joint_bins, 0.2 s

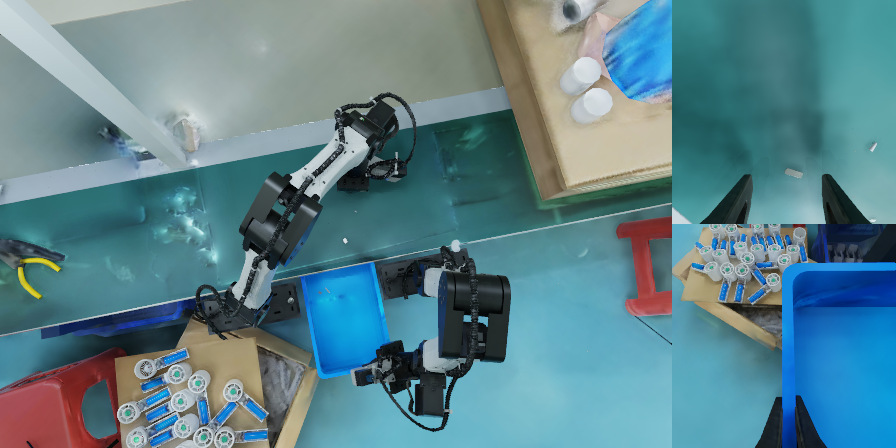R joints 164 97 22 0 43 69, -183 -30 -37, 0 71 -71, 100 0 0, 8. L joints -48 120 89 -65 2 54, 242 -75 26, -10 6 -99, -97 20 11, 49. Camera -18 12 1082, 16 -3 -99, -19 -98 0

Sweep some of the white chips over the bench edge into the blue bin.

128 128 128 128 128 128 0 127 125 119 132 128 128 132
